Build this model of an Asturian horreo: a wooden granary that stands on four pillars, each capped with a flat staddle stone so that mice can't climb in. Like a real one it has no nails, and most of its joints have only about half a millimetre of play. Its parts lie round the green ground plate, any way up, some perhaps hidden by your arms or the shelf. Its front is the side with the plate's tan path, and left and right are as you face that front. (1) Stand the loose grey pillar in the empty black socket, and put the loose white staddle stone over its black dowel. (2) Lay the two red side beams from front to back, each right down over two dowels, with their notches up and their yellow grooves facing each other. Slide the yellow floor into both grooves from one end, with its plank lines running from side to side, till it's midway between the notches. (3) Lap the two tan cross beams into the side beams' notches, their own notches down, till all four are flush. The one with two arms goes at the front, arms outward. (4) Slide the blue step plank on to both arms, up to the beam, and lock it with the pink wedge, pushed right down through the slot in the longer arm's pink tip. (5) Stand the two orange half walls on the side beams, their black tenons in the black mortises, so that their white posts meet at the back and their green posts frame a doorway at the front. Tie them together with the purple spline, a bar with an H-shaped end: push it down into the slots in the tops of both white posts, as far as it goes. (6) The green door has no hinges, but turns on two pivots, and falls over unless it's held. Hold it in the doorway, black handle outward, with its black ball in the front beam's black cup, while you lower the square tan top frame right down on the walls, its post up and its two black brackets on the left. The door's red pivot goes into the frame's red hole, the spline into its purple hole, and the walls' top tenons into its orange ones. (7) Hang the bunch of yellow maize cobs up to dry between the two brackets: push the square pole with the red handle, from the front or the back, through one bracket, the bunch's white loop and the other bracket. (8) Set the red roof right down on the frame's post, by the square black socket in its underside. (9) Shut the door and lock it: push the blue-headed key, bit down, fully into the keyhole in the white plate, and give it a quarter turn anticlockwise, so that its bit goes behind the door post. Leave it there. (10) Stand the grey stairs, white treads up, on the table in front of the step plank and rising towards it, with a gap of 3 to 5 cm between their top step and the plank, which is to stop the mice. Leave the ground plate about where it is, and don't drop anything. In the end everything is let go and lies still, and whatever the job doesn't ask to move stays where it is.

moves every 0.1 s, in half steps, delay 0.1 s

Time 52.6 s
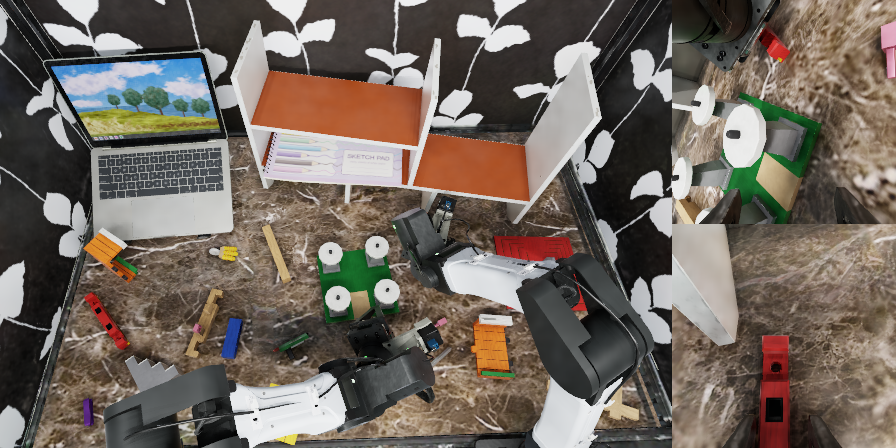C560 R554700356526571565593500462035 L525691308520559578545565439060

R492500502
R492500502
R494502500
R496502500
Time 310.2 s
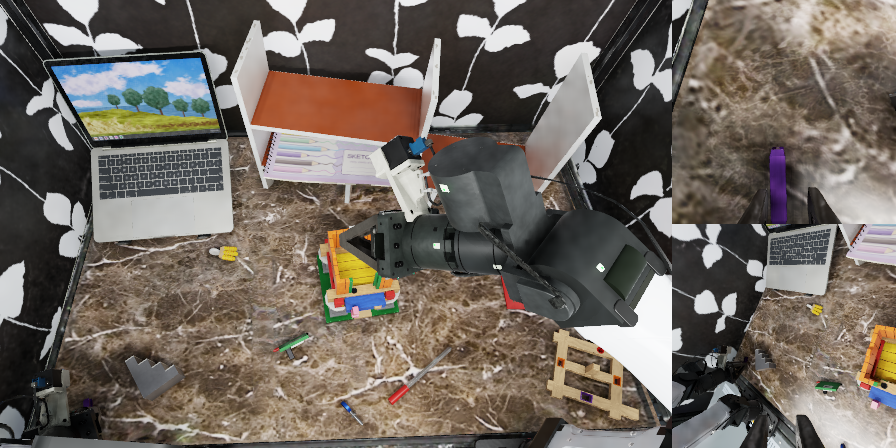C560 R506610309426559532567560544020 L392703266484587546594499534027

L490514505
L490510501
L490504499498496504500
L492502500
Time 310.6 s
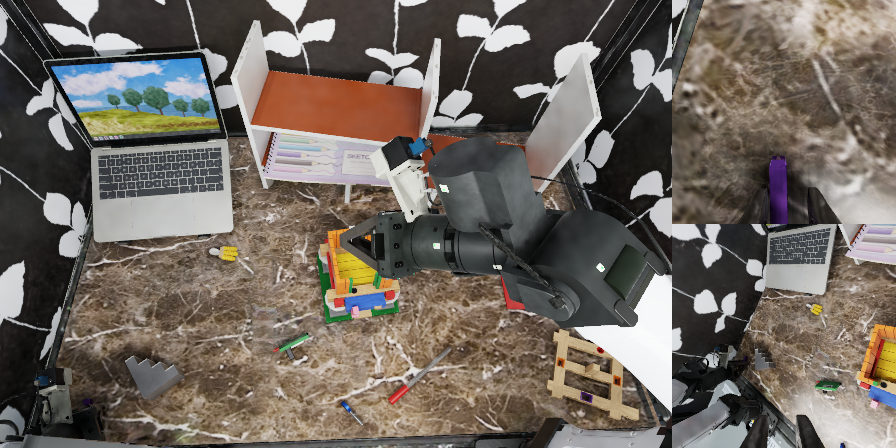C560 R506610309426559532567560544020 L391705267484587547594500534027

L494504500
L496504498
L496502498
hold
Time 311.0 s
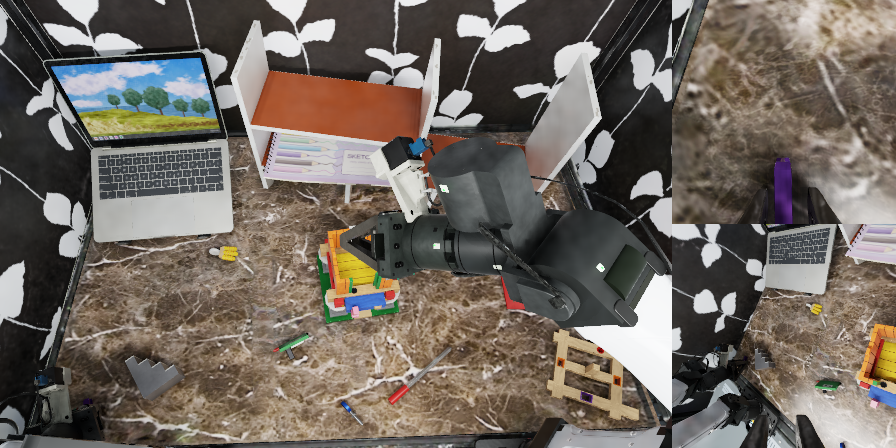C560 R506611309426559532567560544020 L391705267483587546594500535027

hold
hold
hold
hold
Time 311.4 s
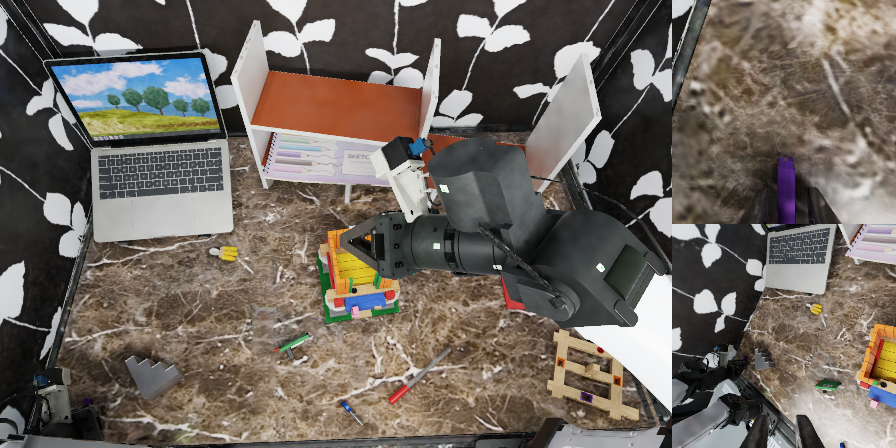C560 R506611309426559532567560544020 L390705267482587545594501535027

L502500500500500500474
L500500500500500500474
L500500500500500500485
L502500500500500500492
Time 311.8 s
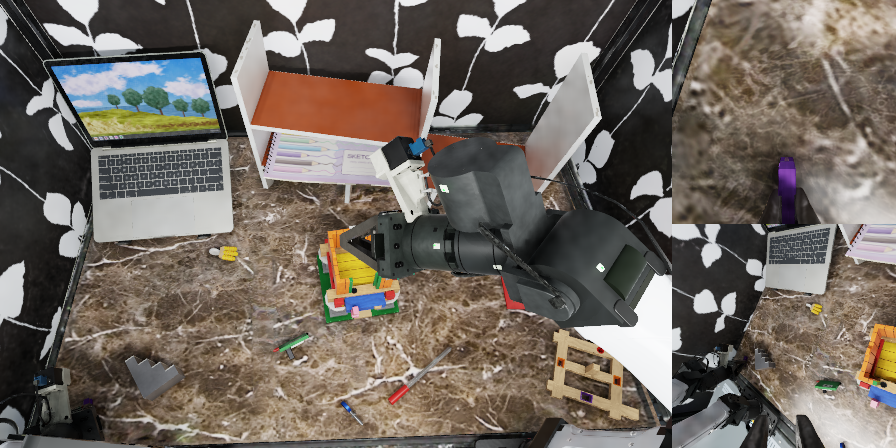C560 R506611309426559532567560544020 L390705267482587545594501535009

L502500500500500500492
L502500500500500500492
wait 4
R477506515504502504512 L522476501503498486492
R452512529508502508512 L544454502503496474492
R436528535508502508508 L553412529514496469492
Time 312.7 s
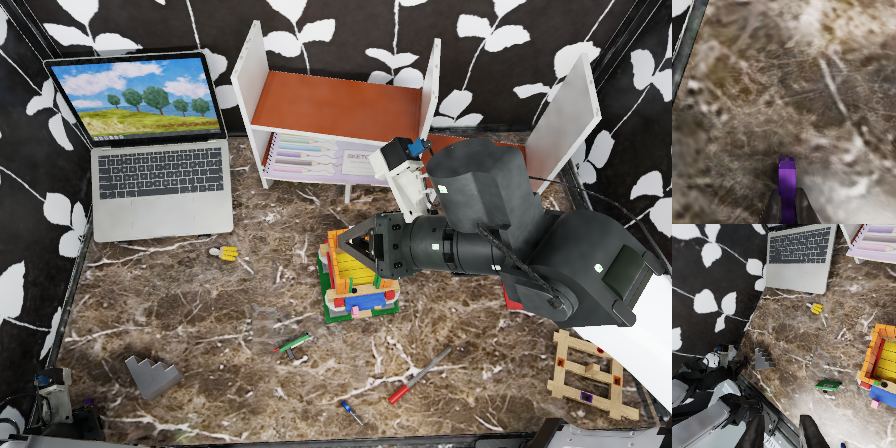C560 R504612309426559531567560544030 L393703267485588545593497536009

R430536538506502506500 L551380557524496469492
R444534531504502504500 L559370587534504470492
R457526524502502502500 L569372602540510468492
R475510517 L582382609542520468492
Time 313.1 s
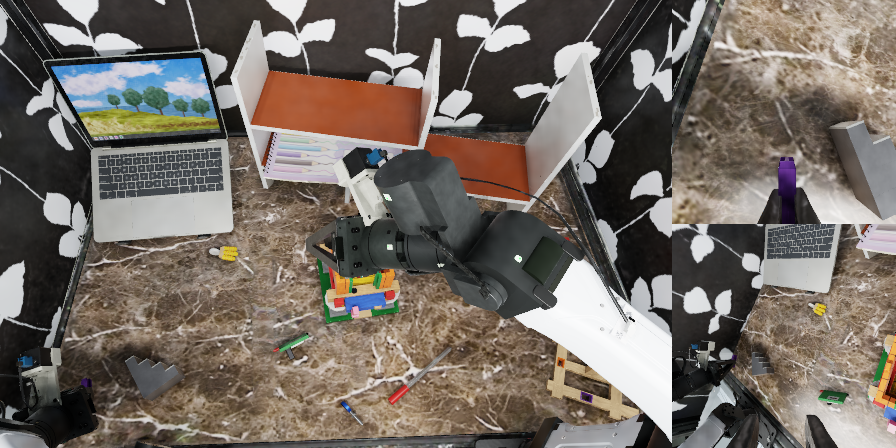C560 R495621312427561530567560543032 L398685278493583555594487530009

R485496511506502504500 L584384611542526472492
R493488510506502504500 L588386613543538480492
R496486508506502504500 L588386615545544488492
R498488508504502504500 L594390617548552497492
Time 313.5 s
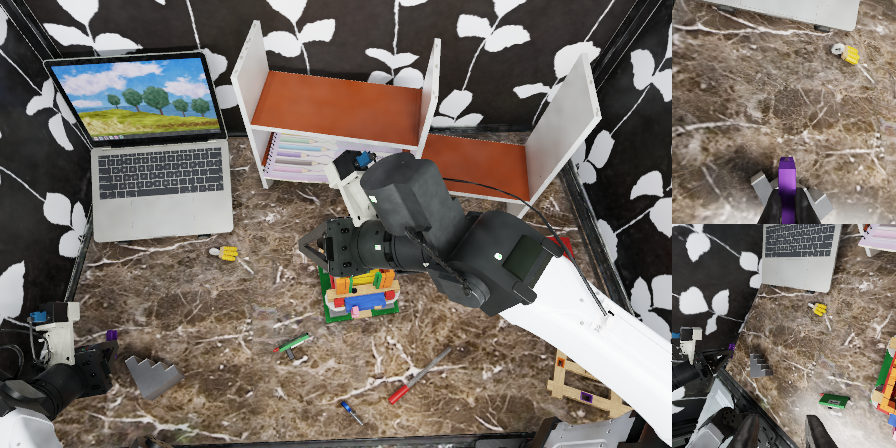C560 R493622313427561530568560543032 L414671295515572568596474506009

R498488508504502504500 L598390619554558503492
R498490506504502504500 L608392616560562507492
R498492506 L614392612566566510492
R500494504 L627392597566566508492
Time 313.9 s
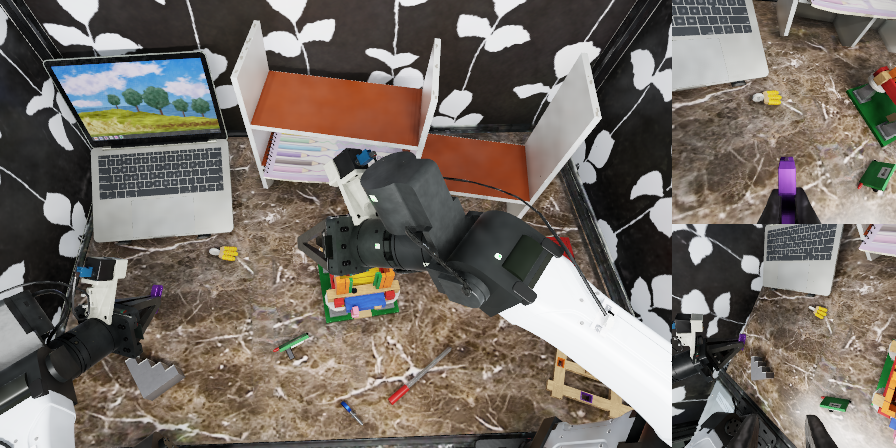C560 R493621314426560531567560544032 L434659311540557572591478466009

L634394583566566504492
L641388560568564500492
L644386544568562496492
L639388526567558492492
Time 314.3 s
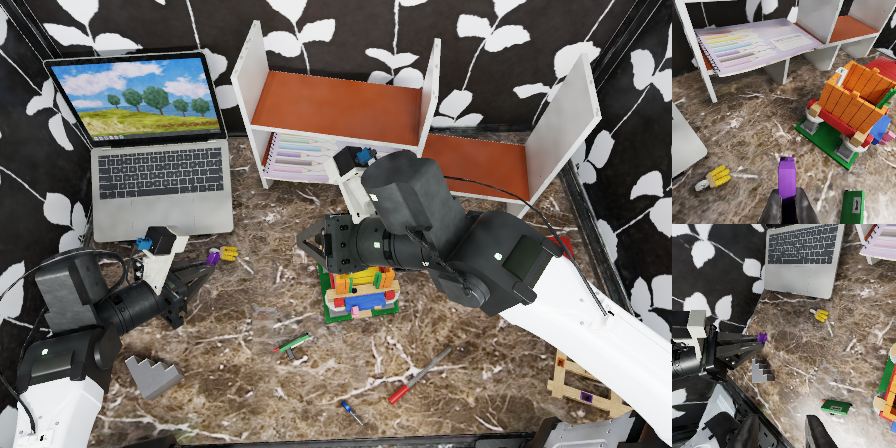C560 R493621314426559532567560544032 L459648319566539564572492431009

L633392513565556489492
L608406504557544489492
L586418499549536491492
L558436499538524492492
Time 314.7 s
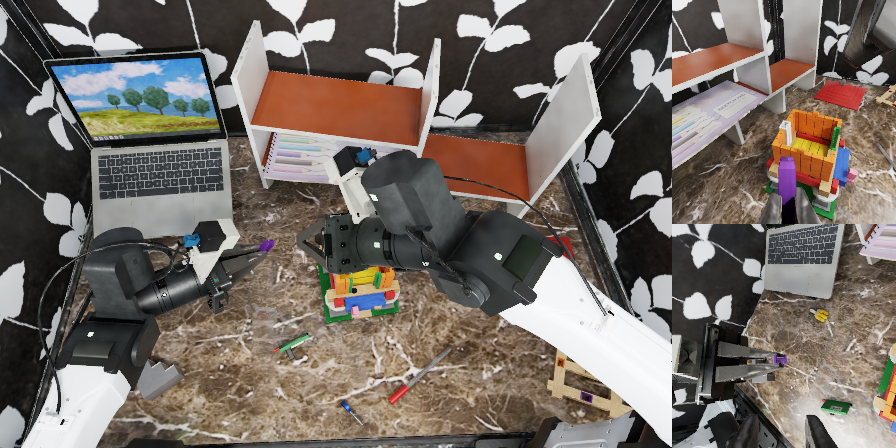C560 R493621314426559532567560544032 L479637319583521551551507414009

L542454500528518494492
L524464503520512495492
L512472505514506497492
L504476504512504497492
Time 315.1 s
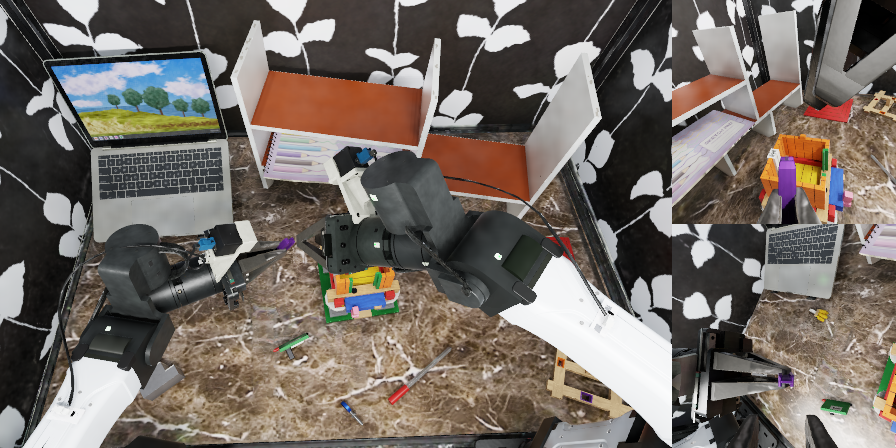C560 R493621314426559532567560544032 L484634318587516547545512412009

L502476504512502499492
L502478504512502499492
L502478504510502499492
L502480504510502499492
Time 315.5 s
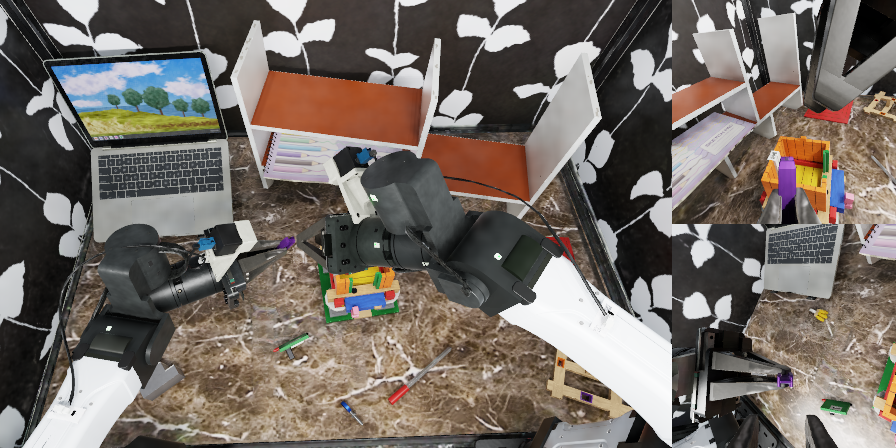C560 R493621314426559532567560544032 L484633318587515547545514412009

L502484504508502498492
L502486504
L500488502
L500492502
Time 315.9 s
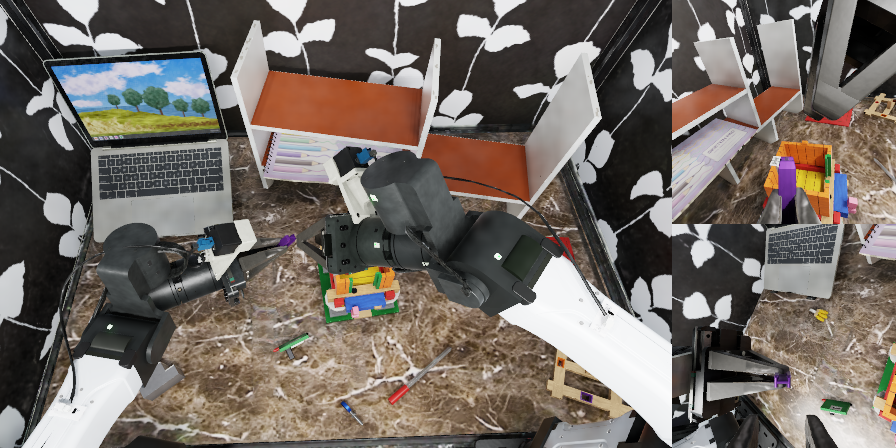C560 R493621314426559532567560544032 L485632319588513546544516412009

L500496500
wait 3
R490506503
R480512507502498500500
R473516511
R469518512
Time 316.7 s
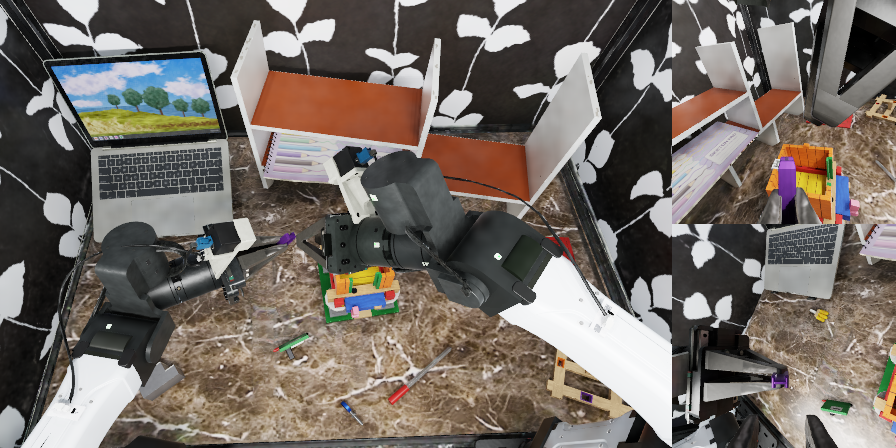C560 R492621314425558532566560544032 L485631319588513546544517412009

R467524512
R469526510
R470522508
R470520508
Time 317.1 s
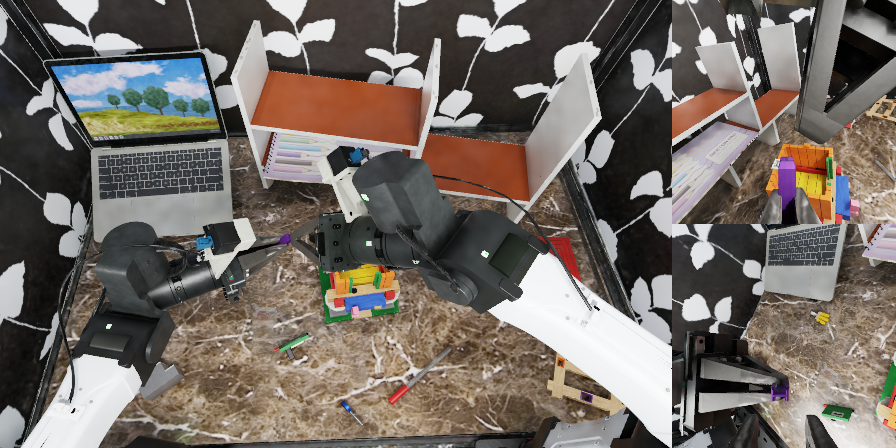C560 R490623315426559532566560544032 L485631319588513546544517412009

R469522510
R472522508
R475518509
R480514505
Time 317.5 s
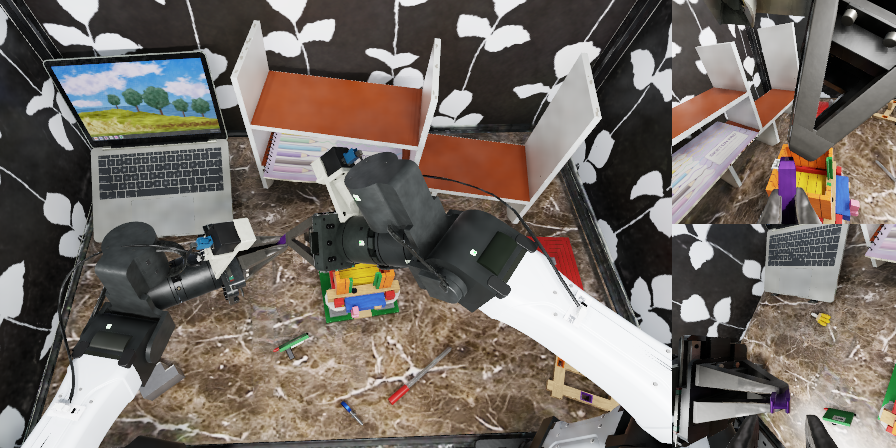C560 R488624316426559532566560544032 L485631319588513546544517412009

R482514503
R482514503
R482514503
R484514503
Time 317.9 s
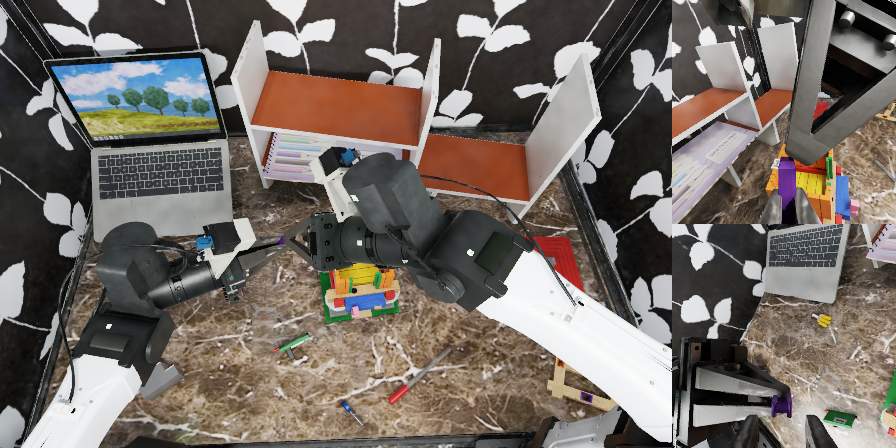C560 R487625316426559532566560545032 L485631319588513546544517412009

R490506503
R496496502
R500490500
R500490500
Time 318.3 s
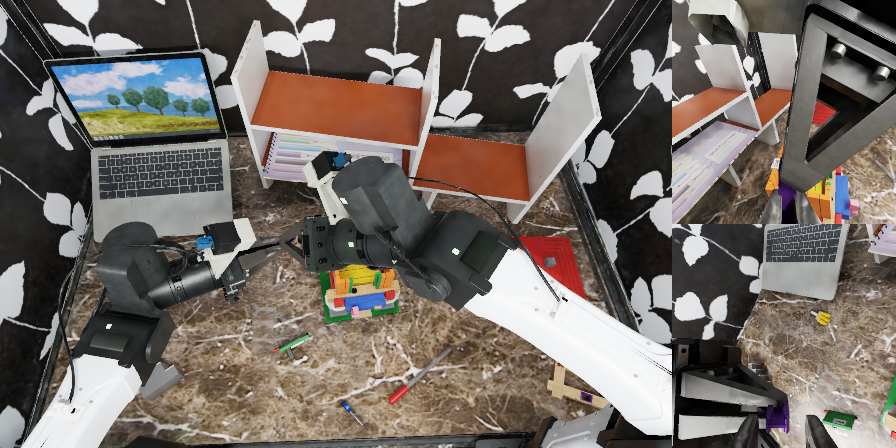C560 R486627317426560532567560544032 L485631319588513546544516412009

R500492500
R500492500
R500492500
R500492500
R500492500
R500496498
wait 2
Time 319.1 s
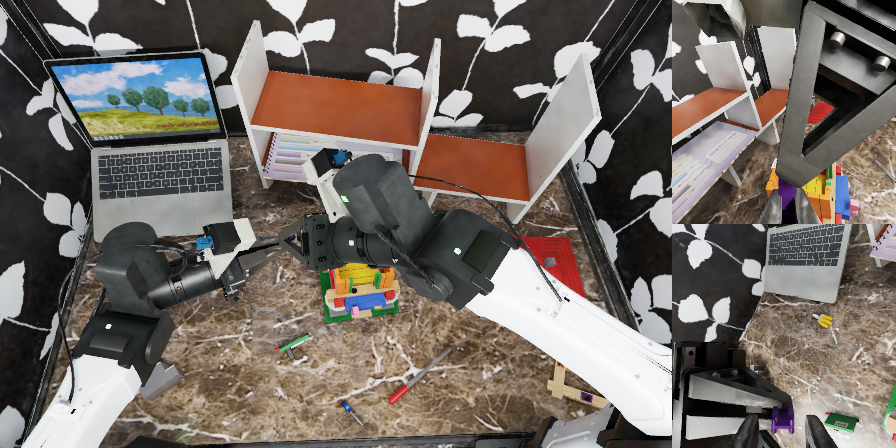C560 R486626317426559532566560545032 L485631319588513546544516412009

R502502498500500498468
R502502500500500498469
R502502500500500498481
R500500498500500500488
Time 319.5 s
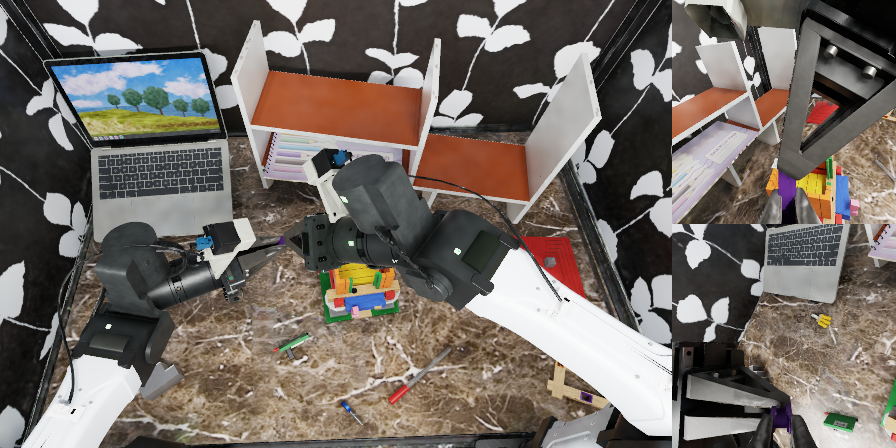C560 R486626317426559532567559545013 L484631319588513546544517412009

R500500498500500500488
R500500498500500500488
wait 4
L500500500500500500515
L500500500500500500515
L500500500500500500513
hold
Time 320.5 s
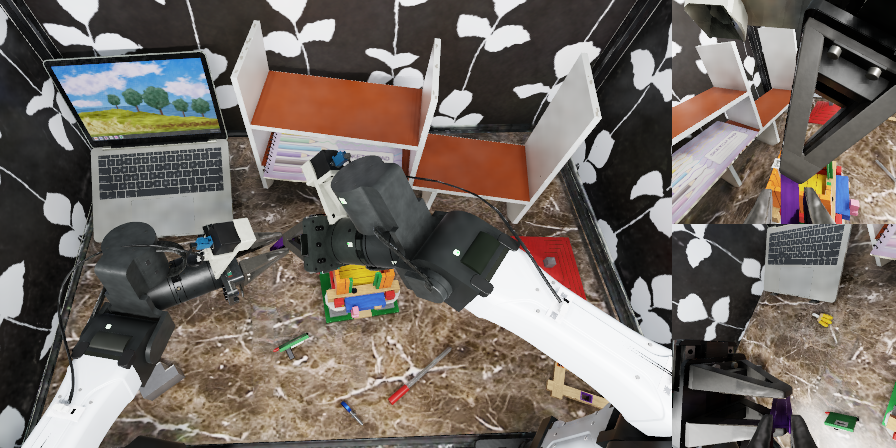C560 R485626316426559532567560545013 L484631319588513546544517412023

R504500504
R504500504
R504500504
R504500504 L488498495
R504500504 L479498489
R504500502 L471496482
L469498482
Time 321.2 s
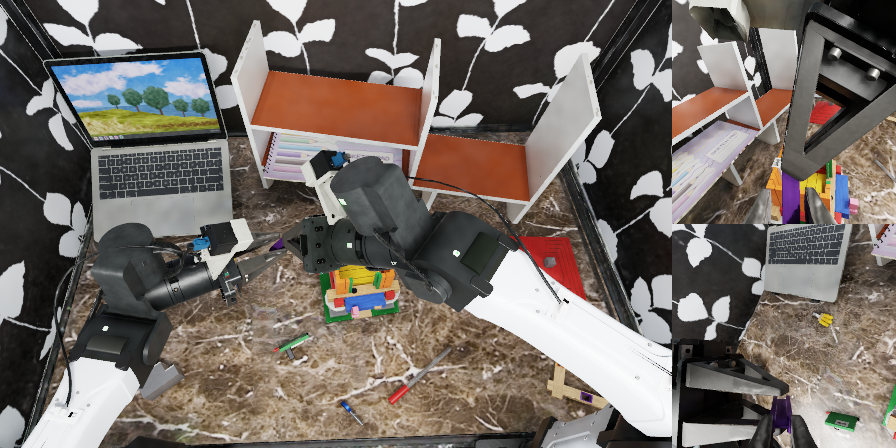C560 R485626316426559532567560545013 L482630318587512548545517412023

L473504481
L479508483496506500500
L483508483496506500500
L483508483496506500500
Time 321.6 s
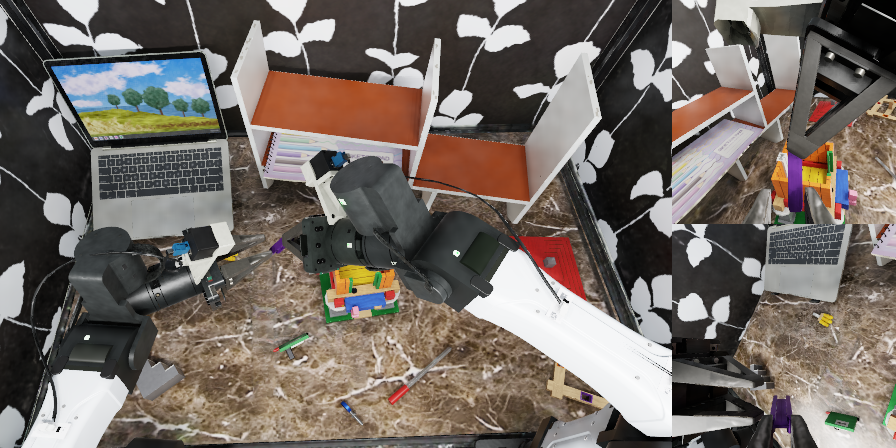C560 R485626316426559532567560545013 L478629316587512548546517413023

L485506483
L483504485
L489504487
L492504492
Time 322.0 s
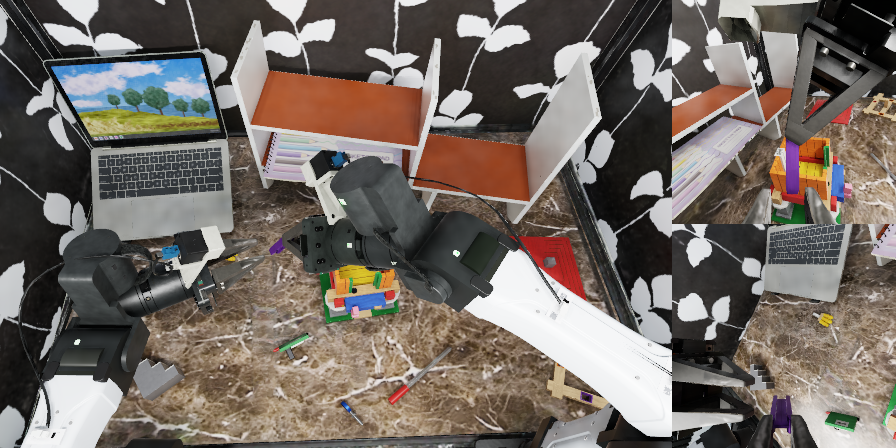C560 R485626316426559532567560545013 L476629315587513547545516412023

L498502494
L498502494
L496500496
L496500496
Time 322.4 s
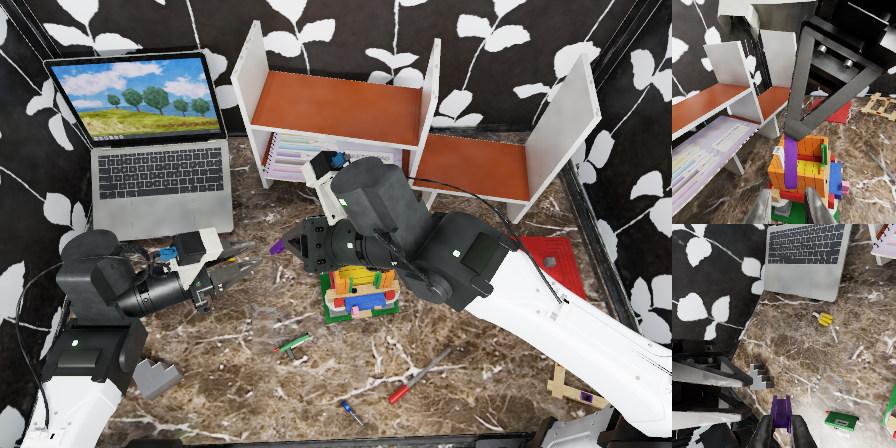C560 R486626316426559532567559545013 L476630314588513546544516412023

hold
hold
hold
hold
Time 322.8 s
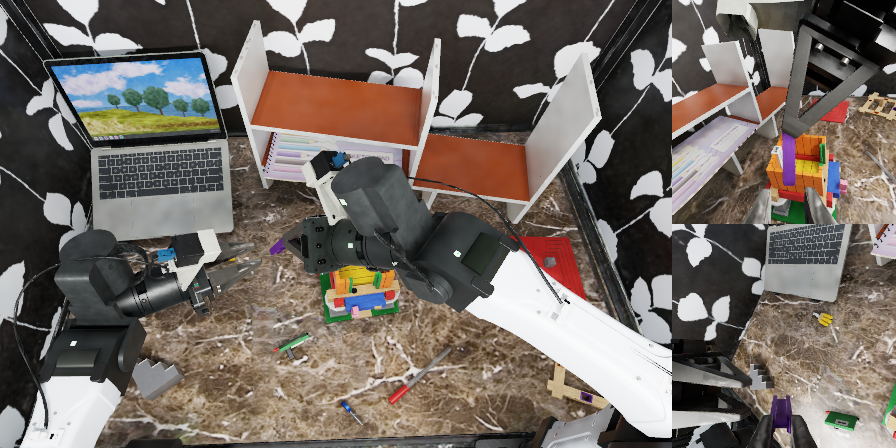C560 R486626316426559532567560545013 L475630314588513545543515411023

hold
hold
R535530522501512476490
R570560544500524454490
R608582574504536428490
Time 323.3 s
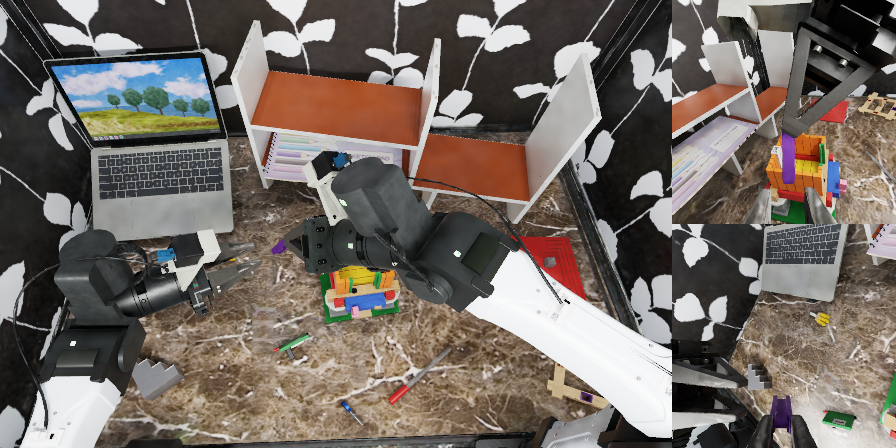C560 R489628317431564535572555542013 L475630314588513545543515411023

R629594599505544412490
R622602611505542406490
R616610606501540406490
R583600587500530426490
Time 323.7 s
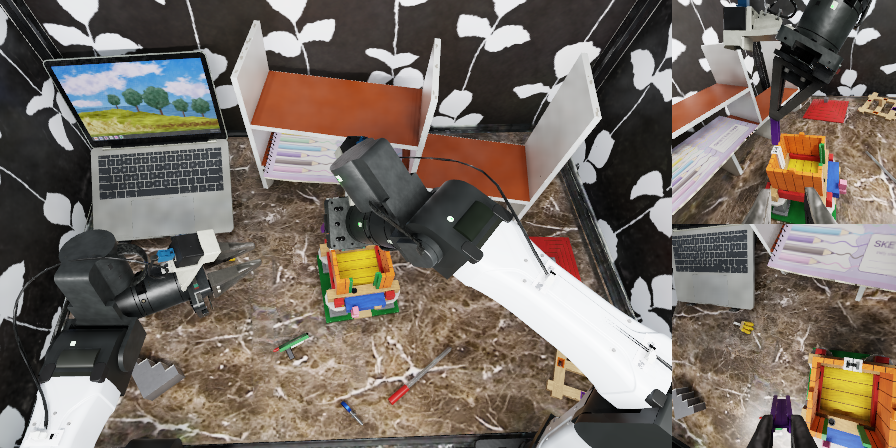C560 R504638334467581549594523525013 L475630314588513545543516411023

R556582569501520446490
R532570536498510466490
R515564517497504480490
R510550507497500488490
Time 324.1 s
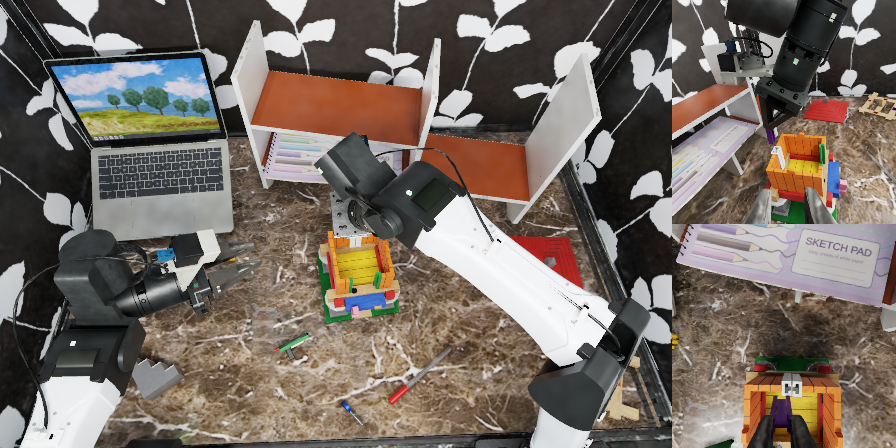C560 R509648341487585551598505517013 L475630314588513545543516411023

R508542504497500490490
R504520506498500494490
R502508508
R504510508
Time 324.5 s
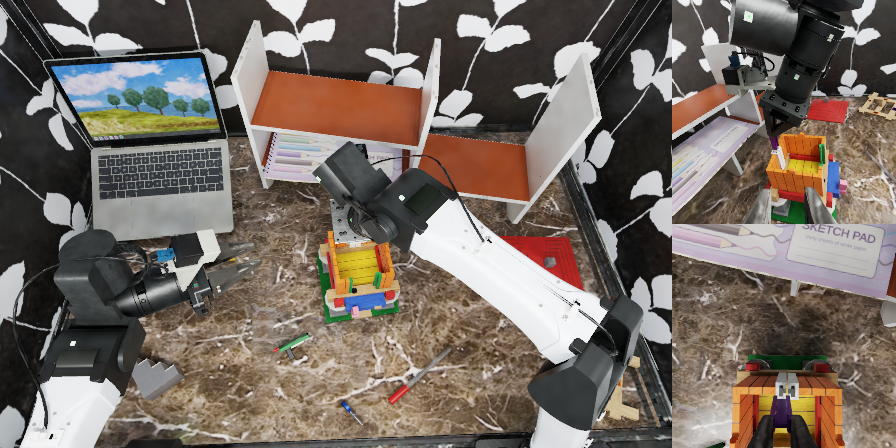C560 R510652341488586550598504517013 L475630314588513545543516411023

R504510506
R504510506
R504510506
R502510506
R500508504
